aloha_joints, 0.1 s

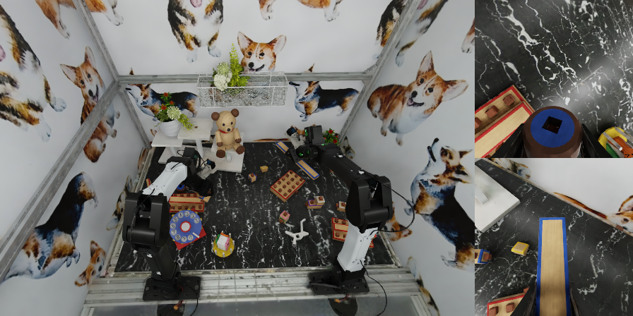R joints 7 110 90 -27 -13 -19, 515 -197 173, 64 31 -71, 51 -86 8, 31. L joints -9 101 77 -56 20 22, 347 193 113, 11 -35 -93, -55 -80 24, 51. Camera -130 71 884, 65 -2 -76, -3 -100 0
[-0.151, 1.764, 1.350, -0.980, 0.350, 0.382, 0.56, 0.122, 1.915, 1.573, -0.465, -0.229, -0.339, 0.34]

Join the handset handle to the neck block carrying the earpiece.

[-0.108, 1.771, 1.363, -1.047, 0.433, 0.322, 0.11, 0.163, 1.810, 1.544, -0.396, -0.289, -0.415, 0.00]
